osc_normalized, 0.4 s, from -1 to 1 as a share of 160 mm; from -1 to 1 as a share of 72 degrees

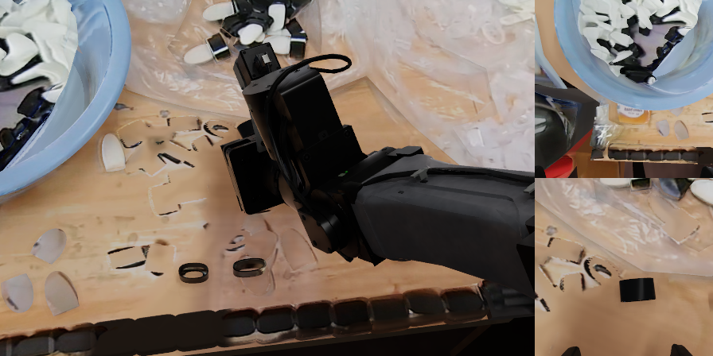R 362 -58 49, 64 19 -74, 28 -96 0, 55. L 274 282 310, 44 2 -90, 3 -100 -1, 92. Camera 2 3 699, 45 -9 -89, -11 -99 4

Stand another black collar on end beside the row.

[0.033, -0.054, -0.160, 0.050, -0.162, 0.049, -0.21, 0.000, 0.000, 0.000, 0.000, 0.000, 0.000, -1.00]
